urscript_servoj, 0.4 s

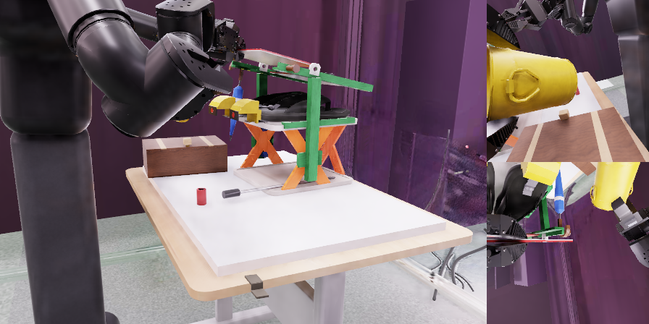R joints -23 -42 52 -142 47 27 30, 407 56 344, 65 74 -17, 23 1 97, 5. L joints -85 78 -98 -91 -86 -55 58, 347 262 218, -5 -92 -40, 32 36 -88, 92. Camera 0 -954 336, 37 90 -24, 92 -38 0
servoj([-0.4058, -0.7306, 0.9142, -2.4806, 0.8265, 0.4780, 0.5269]) # right
rq_move(243) # right
servoj([-1.4763, 1.3567, -1.7170, -1.5916, -1.4963, -0.9661, 1.0199]) # left
rq_move(6) # left

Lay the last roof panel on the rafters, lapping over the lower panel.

servoj([-0.4030, -0.7460, 0.9190, -2.3828, 0.8012, 0.3797, 0.4139]) # right
rq_move(255) # right
servoj([-1.4763, 1.3558, -1.7164, -1.5916, -1.4958, -0.9655, 1.0199]) # left
rq_move(115) # left
